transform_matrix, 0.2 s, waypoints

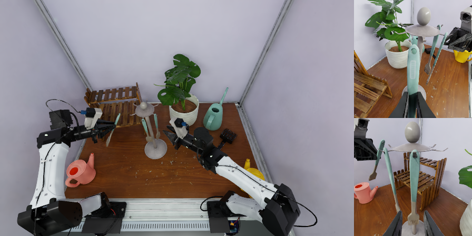R 275 -12 324, 55 83 -6, 83 -56 0, 29. L 282 228 353, 48 -84 -27, -86 -50 2, 12. Camera -108 -62 892, 62 0 -78, -1 -100 -1
right matrix: 0.034 0.832 0.554 0.275 0.050 -0.555 0.830 -0.012 0.998 -0.001 -0.061 0.324; gripper: 0.029
left matrix: 0.155 -0.863 0.481 0.282 -0.218 -0.505 -0.835 0.228 0.964 0.024 -0.266 0.353; gripper: 0.012

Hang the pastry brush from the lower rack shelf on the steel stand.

right matrix: 0.051 0.830 0.556 0.263 0.075 -0.558 0.826 -0.040 0.996 0.000 -0.090 0.320; gripper: 0.030
left matrix: 0.093 -0.875 0.475 0.280 -0.199 -0.484 -0.852 0.218 0.976 -0.016 -0.219 0.370; gripper: 0.000
